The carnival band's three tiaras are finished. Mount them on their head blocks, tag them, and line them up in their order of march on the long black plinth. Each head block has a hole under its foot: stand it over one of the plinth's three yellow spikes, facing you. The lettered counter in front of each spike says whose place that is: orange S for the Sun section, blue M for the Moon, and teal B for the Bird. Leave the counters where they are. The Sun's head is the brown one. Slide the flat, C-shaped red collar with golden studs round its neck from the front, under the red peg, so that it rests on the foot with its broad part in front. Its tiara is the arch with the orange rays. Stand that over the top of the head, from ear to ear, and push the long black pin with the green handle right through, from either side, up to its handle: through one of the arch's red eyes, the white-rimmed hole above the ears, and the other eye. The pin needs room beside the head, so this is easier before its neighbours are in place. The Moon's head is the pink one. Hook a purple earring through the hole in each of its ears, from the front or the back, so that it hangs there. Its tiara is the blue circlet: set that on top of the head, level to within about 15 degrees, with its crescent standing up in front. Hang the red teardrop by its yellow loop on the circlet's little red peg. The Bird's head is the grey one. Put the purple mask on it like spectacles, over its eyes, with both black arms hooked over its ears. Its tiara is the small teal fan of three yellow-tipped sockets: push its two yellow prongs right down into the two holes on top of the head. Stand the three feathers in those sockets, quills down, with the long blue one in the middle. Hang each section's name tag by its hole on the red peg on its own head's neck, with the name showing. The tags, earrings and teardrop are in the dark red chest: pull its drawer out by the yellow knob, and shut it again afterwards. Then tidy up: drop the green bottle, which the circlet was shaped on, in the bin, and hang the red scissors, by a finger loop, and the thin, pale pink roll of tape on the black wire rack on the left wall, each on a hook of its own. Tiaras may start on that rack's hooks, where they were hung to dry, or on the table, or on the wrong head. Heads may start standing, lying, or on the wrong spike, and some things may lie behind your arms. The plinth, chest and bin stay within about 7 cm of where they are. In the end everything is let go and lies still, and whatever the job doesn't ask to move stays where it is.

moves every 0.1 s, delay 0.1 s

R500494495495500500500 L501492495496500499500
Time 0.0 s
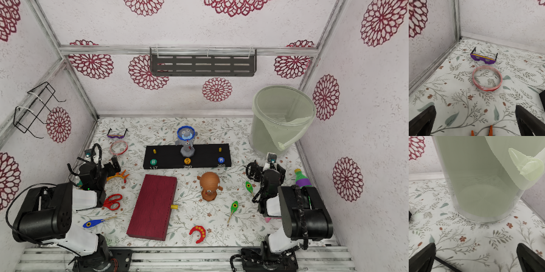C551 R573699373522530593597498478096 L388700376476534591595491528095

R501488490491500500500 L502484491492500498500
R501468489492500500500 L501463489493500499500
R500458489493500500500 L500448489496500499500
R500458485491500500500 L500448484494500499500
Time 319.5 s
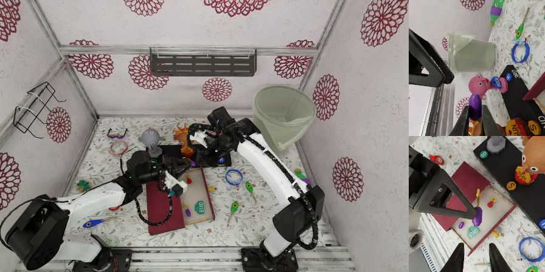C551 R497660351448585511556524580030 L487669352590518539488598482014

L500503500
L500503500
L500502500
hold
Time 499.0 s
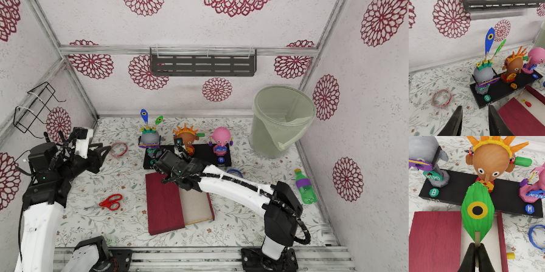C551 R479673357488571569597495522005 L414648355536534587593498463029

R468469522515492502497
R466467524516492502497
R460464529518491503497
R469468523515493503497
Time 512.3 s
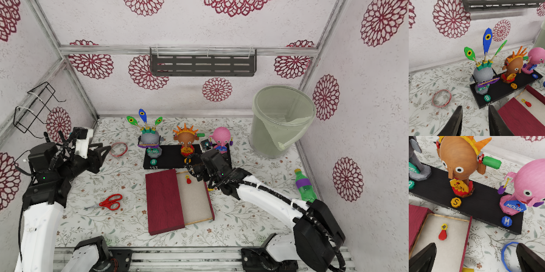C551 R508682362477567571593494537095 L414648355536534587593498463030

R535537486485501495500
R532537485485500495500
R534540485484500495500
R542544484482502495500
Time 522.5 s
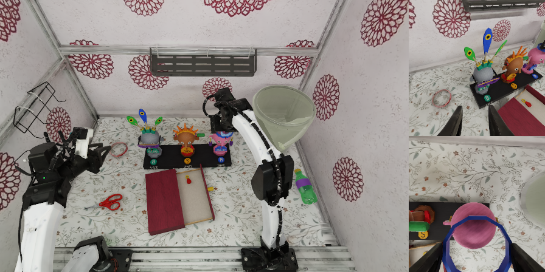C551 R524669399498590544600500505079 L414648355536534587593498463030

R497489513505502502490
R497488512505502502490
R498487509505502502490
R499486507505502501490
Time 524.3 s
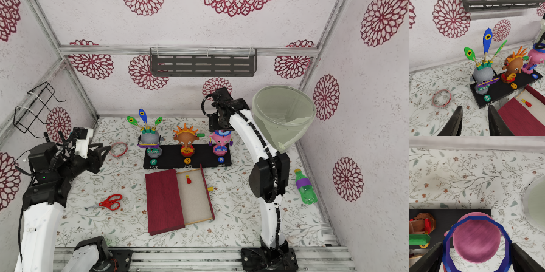C551 R523672403499589546600500502079 L414648355536534587593498463030

R498506504503499502490
R499500502503499502490
R499497501503499502490
R499496500503500502490
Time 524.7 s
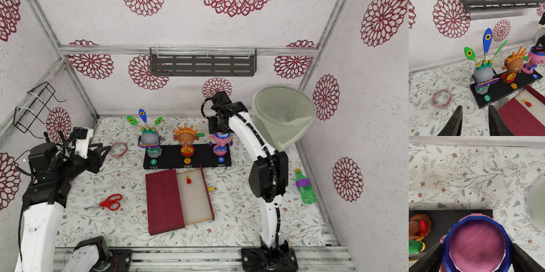C551 R522676403499589546600500502079 L414648355536534587593498463030

R500499499503500502490
R500501499
hold
hold
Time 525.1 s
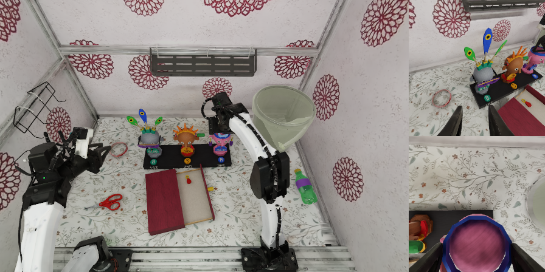C551 R522676403498588547600501502079 L414648355536534587593498463030

hold
hold
hold
hold
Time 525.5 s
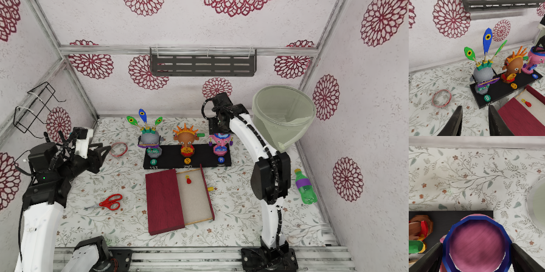C551 R522676403498588548600501502079 L414648355536534587593498463030

hold
R500500500499499500518
R500500500499499500518
R500500500499499500513
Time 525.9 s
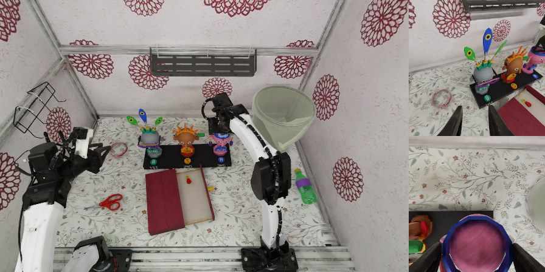C551 R522676403498588548600501502095 L414648355536534587593498463030

hold
hold
hold
hold
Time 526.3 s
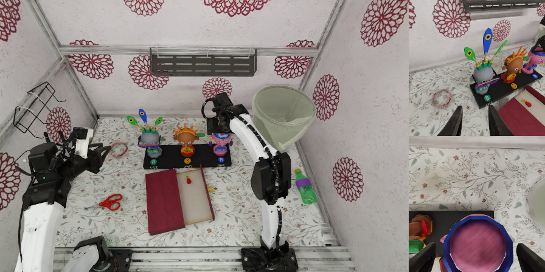C551 R522676403497588548600502502095 L414648355536534587593498463030

hold
hold
hold
R500502499
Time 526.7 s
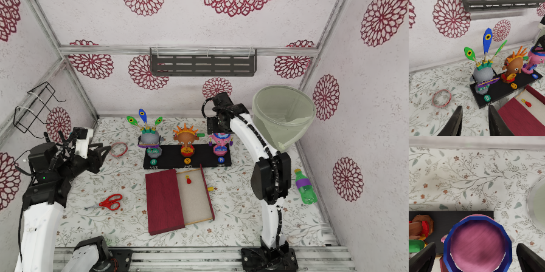C551 R522676403497588548600502503095 L414648355536534587593498463030

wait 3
R500494494
R500488488499500499500
R499480479
R497472473499499500500
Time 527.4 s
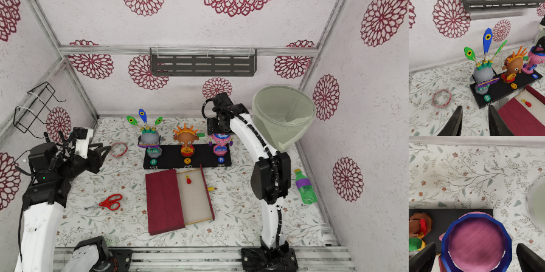C551 R523677401498589545600500503095 L414648355536534587593498463030

R493471463500498501500
R489471455501496502500
R487477450500496502500
R486491451498496502500
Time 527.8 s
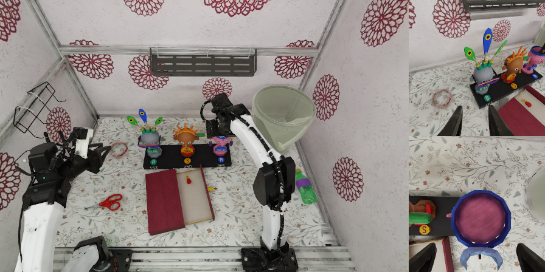C551 R521671390497590544600500507095 L414648355536534587593498463030

R484504454497496501500
R483512455496495501500
R481514460497495501481
R478513465498495503481
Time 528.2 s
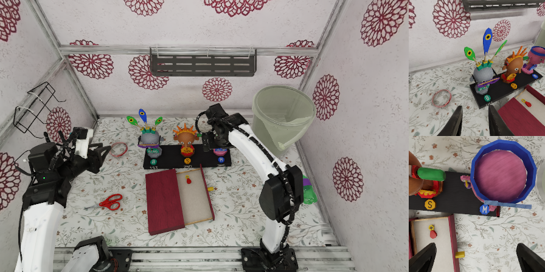C551 R516676376496593536599499514087 L414648355536534587593498463030

R478514468499495503489
R483508478500497503500
R481509480501497503467
R478511480501496503467
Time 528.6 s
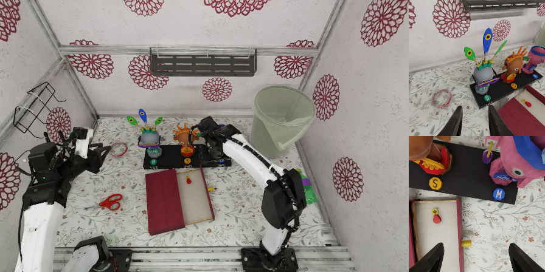C551 R511682368495595532598499520062 L414648355536534587593498463030

R474518475499495503482
R480512480500496503500
R478512485500497503493
R474515486500496503492
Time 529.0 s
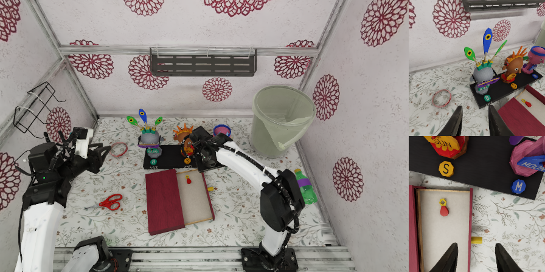C551 R504688361493596529597500526041 L414648355536534587593498463030

R468521484499495502495
R474520486498496501500
R477525491497498500500
R480524495497499500500
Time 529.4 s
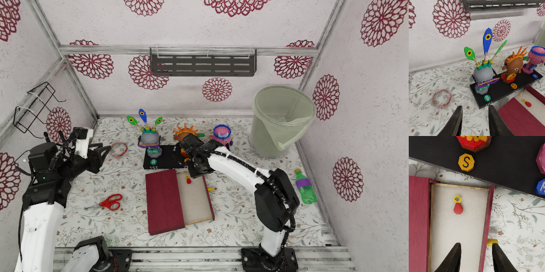C551 R495693357490596527595501532037 L414648355536534587593498463030

R480524496
R480521495498498500500
R481515496
R486508497
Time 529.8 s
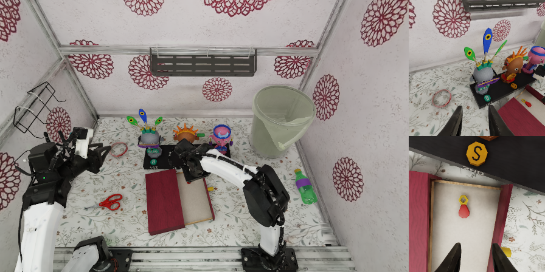C551 R491701357492597523594500534037 L414648355536534587593498463030

R488506498
R489505499500500502500
R490507499
R490508498499499500500
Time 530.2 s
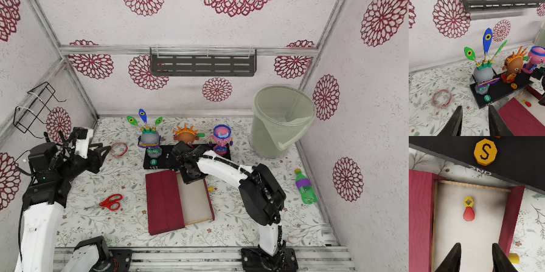C551 R489703357491597523594500534037 L414648355536534587593498463030

R490508497
R490507497
R491505497
R493503497
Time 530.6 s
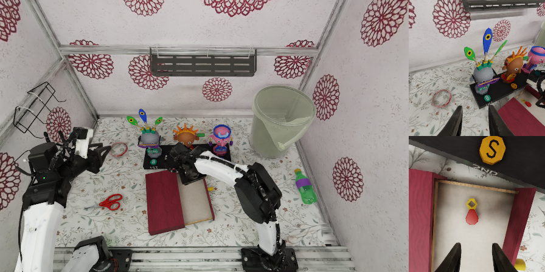C551 R487706357492597522594500535037 L414648355536534587593498463030

R495502498
R495501498
R496501497
R496501497
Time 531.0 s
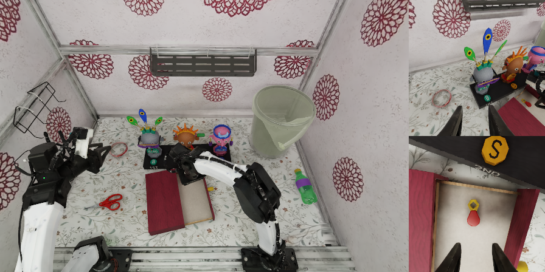C551 R487706357491597522594500535037 L414648355536534587593498463030

R497501497
R499501498
hold
hold
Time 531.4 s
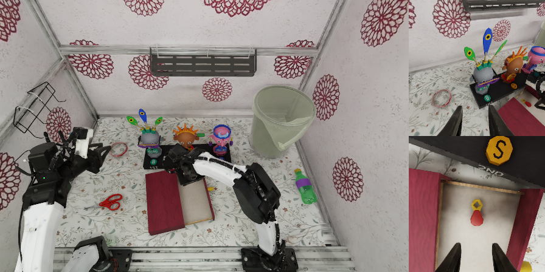C551 R486706356491597523594501535037 L414648355536534587593498463030

hold
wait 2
R499511504
R498518507501500500500
R497523509
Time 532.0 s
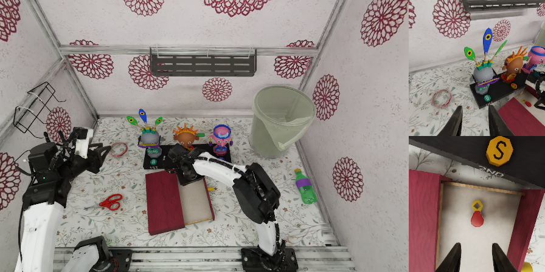C551 R485708357490597523594501535037 L414648355536534587593498463030

R499522508
R498517508
R499513507
R500510506
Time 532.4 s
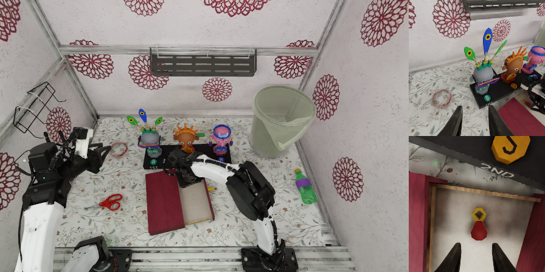C551 R484714358491597523594501535037 L414648355536534587593498463030

R501509505
R502510505500499499500
R503510504
R504511504
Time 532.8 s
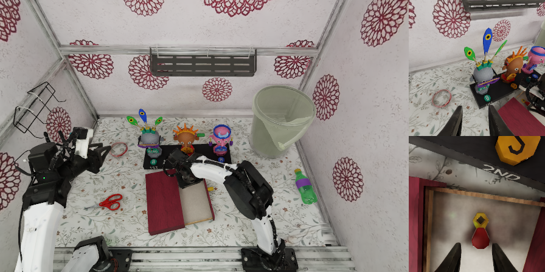C551 R484717358490597523594501535037 L414648355536534587593498463030

R504508504
R504505503
R504503504
R504502503
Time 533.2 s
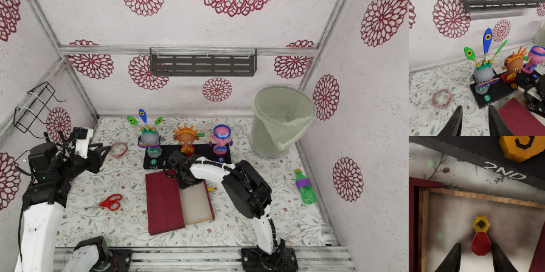C551 R484718358490597523594501535037 L414648355536534587593498463030

R504502503
R505502503
R504502502
R503502501499500499475
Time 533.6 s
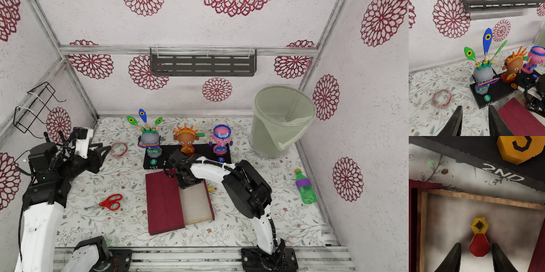C551 R484719359490597523593501536037 L414648355536534587593498463030

R503502501499500499475
R503502500499501499486
R502502500499501499492
R502502500499501499492
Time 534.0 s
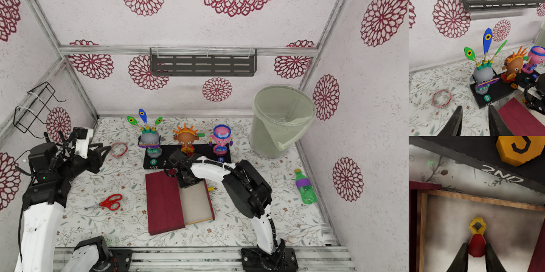C551 R484719359490597523593501536020 L414648355536534587593498463030

R502502500499501499492
R502501500
R502501500
R502501500
R502501500
R502501500
R502501500
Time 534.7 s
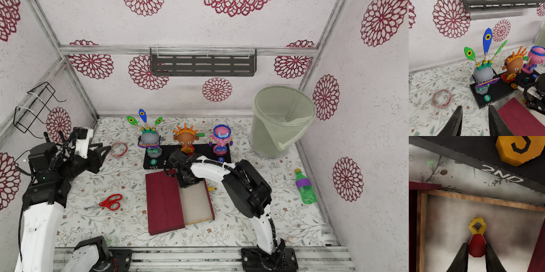C551 R484719359490597522593501536020 L414648355536534587593498463030

R501501500
R501501500
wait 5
R502487499
R502473499
R505458502505501500490
R503444507512502503490
R506437512520503506490
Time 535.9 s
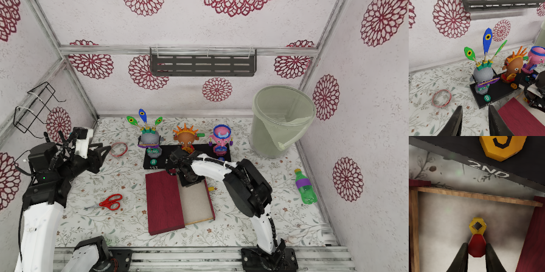C551 R488716359496598521594497533020 L414648355536534587593498463030

R509432516527504509490
R514439517530505510490
R516447521532506511490
R516452524533507511490
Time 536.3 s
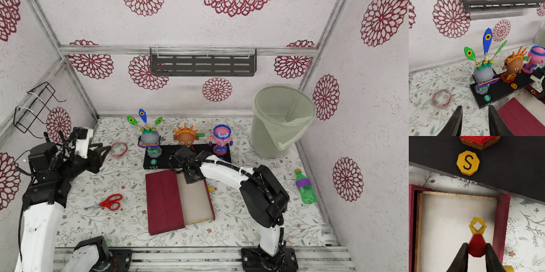C551 R495704361494591540596493528020 L414648355536534587593498463030

R515452526534506512490
R514450527536506513490
R514448527537505513490
R514446527538505513490
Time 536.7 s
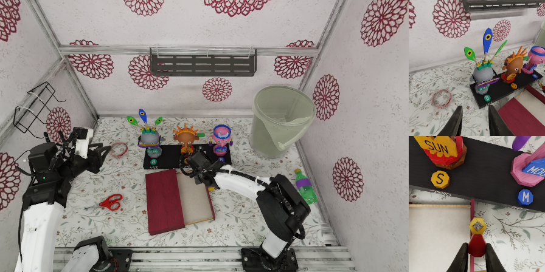C551 R505700364495579561598491519020 L414648355536534587593498463030

R514444528538505513490
R514442528539505513490
R514439527540505514490
R514438527540505514490
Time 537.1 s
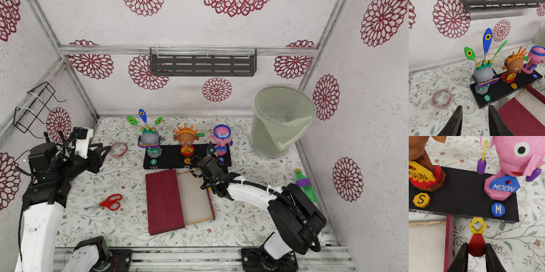C551 R515697368497562579599491511020 L414648355536534587593498463030

R512437526539505514490
R505439523534503513490
R502441521531503512490
R500446519529502511490
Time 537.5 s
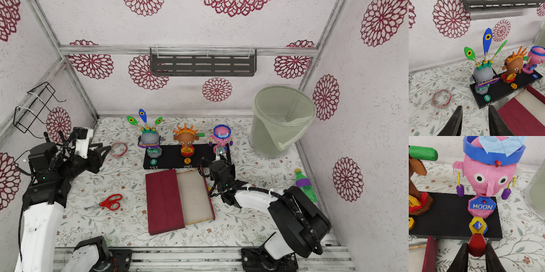C551 R520691374498542591600495504020 L414648355536534587593498463030

R502454517526502510490
R502460514523501508490
R499460510520500508490
R497461509518500508490
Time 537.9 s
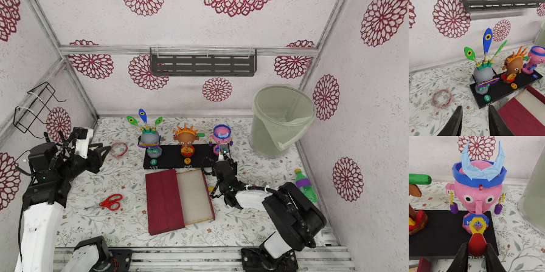C551 R523689377500531595600497501020 L414648355536534587593498463030

R496464508517500507490
R498470509516500506490
R499472508515500506490
R498471506514500506490
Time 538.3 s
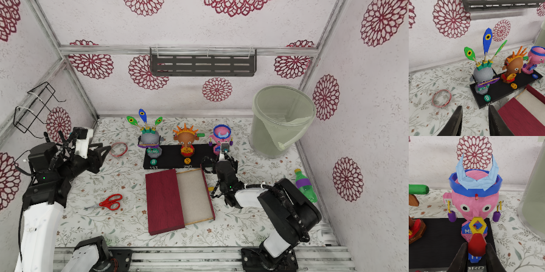C551 R524689380501526597600497499020 L414648355536534587593498463030

R495467504513499506490
R493467502512498506490
R494468501511498506490
R494469501511498506490
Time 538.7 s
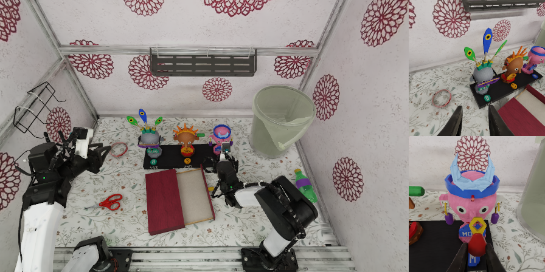C551 R525688380502524597600498499020 L414648355536534587593498463030

R494469501511498506490
R494471501510499505490
R495475500508499505490
R496481500506499504490
